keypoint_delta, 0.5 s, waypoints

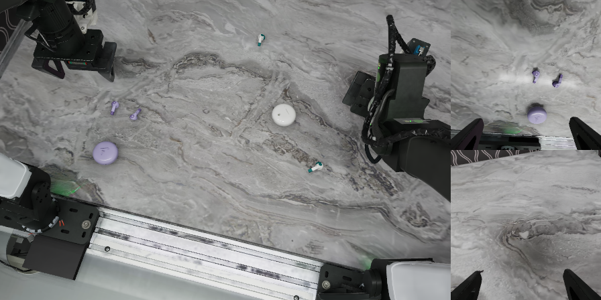R 290 628 398, 28 64 72, 91 7 -41, 84. L -262 599 423, 1 100 1, 100 -1 -9, 89. Camera 723, -1 91 41, 100 1 0

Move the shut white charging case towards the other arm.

R432486538482573413463560414 L496495494502501492494499500
